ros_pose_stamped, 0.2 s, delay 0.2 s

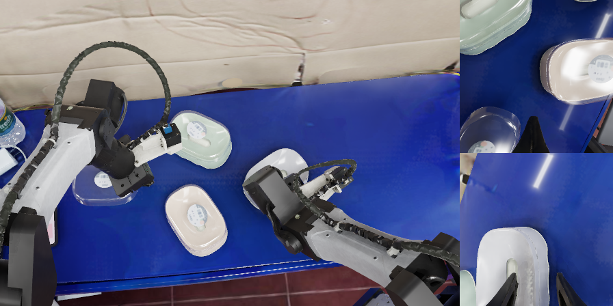R 270 -167 36, 59 -22 -78, -76 -47 -44, 42. L 300 116 81, -5 -36 -93, -91 -37 19, 0. Camera -27 -8 932, 40 -4 -92, -10 -100 0
right_pose: {position: {x: 0.2699, y: -0.1665, z: 0.0361}, orientation: {x: -0.792, y: 0.511, z: -0.326, w: 0.070}}
right_gripper: {position: 0.0418}
left_pose: {position: {x: 0.3000, y: 0.1156, z: 0.0807}, orientation: {x: 0.824, y: -0.536, z: 0.076, w: 0.168}}
left_gripper: {position: 0.0000}

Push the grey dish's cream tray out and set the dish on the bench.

right_pose: {position: {x: 0.2691, y: -0.1646, z: 0.0324}, orientation: {x: -0.796, y: 0.509, z: -0.319, w: 0.070}}
right_gripper: {position: 0.0419}
left_pose: {position: {x: 0.2999, y: 0.1156, z: 0.0806}, orientation: {x: 0.824, y: -0.536, z: 0.076, w: 0.168}}
